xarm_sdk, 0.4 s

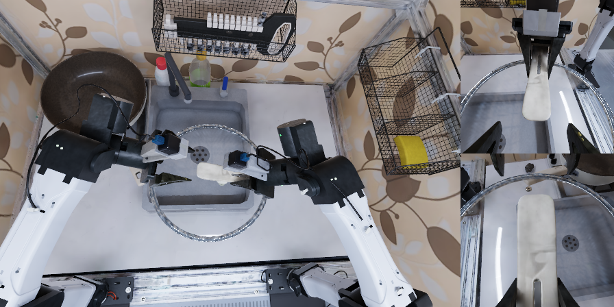R 279 -79 297, 10 71 -70, 99 -14 0, 35. L 295 37 339, -9 -90 -42, -100 10 2, 66. Camera 143 9 862, 32 -13 -94, -4 -99 12
right.set_servo_cartesian([279.1, -79.3, 296.7, -179.6, -45.6, 81.7])
right.set_gripper_position(312)
left.set_servo_cartesian([295.4, 36.8, 338.8, 177.7, -65.2, -93.4])
left.set_gripper_position(588)

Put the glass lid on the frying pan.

right.set_gripper_position(0)
left.set_servo_cartesian([291.3, 11.0, 316.9, 178.5, -62.1, -94.8])
left.set_gripper_position(592)
